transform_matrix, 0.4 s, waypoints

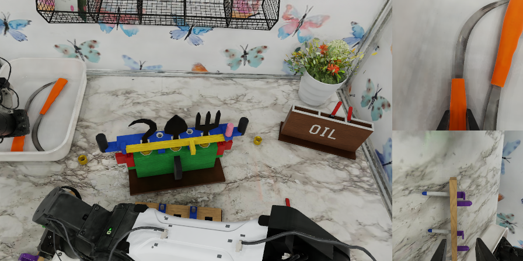R 166 228 94, 9 68 -72, 17 71 69, 34. L 516 427 23, 62 8 -78, 15 -99 1, 19. Camera 1 -4 698, 59 -7 -80, -3 -100 6
right matrix: -0.981 0.168 0.092 0.166 0.185 0.706 0.684 0.228 0.050 0.688 -0.724 0.094; gripper: 0.034
left matrix: 0.769 0.146 0.623 0.516 0.120 -0.989 0.082 0.427 0.628 0.012 -0.778 0.023; gripper: 0.019

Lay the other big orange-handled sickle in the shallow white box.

right matrix: -0.982 0.169 0.080 0.162 0.179 0.730 0.660 0.227 0.053 0.663 -0.747 0.085
left matrix: 0.765 0.148 0.627 0.516 0.118 -0.989 0.089 0.429 0.633 0.006 -0.774 0.027; gripper: 0.000
